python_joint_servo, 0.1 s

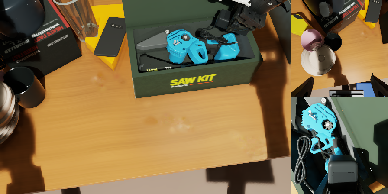R joints 4 134 137 -77 -24 -67, 500 -194 170, 22 43 -87, 95 -29 9, 40. L joints 12 78 98 -85 6 11, 274 342 304, 43 -1 -90, 0 -100 1, 92. Camera -1 -1 711, 45 4 -89, 3 -100 -4
right.servo_j([0.076, 2.342, 2.389, -1.351, -0.420, -1.162])
right.gripper.move(0.040)
left.servo_j([0.201, 1.363, 1.704, -1.487, 0.102, 0.189])
left.gripper.move(0.092)

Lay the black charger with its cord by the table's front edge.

right.servo_j([0.079, 2.323, 2.356, -1.341, -0.412, -1.155])
right.gripper.move(0.029)
